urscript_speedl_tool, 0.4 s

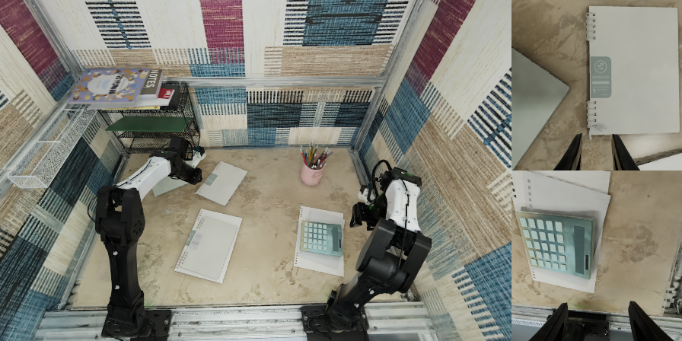R 352 762 373, -17 99 0, 98 17 -10, 60. L -248 812 615, 23 90 37, 89 -4 -46, 29. Camera 905, 0 78 63, 100 0 0

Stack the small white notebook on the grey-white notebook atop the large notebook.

speedl(in_tool([0.000, 0.000, 0.000, 0.00, 0.00, 0.00]), a=5) # right
rq_move(95) # right
speedl(in_tool([-0.004, -0.014, 0.003, 0.05, 0.01, 0.01]), a=5) # left
rq_move(181) # left
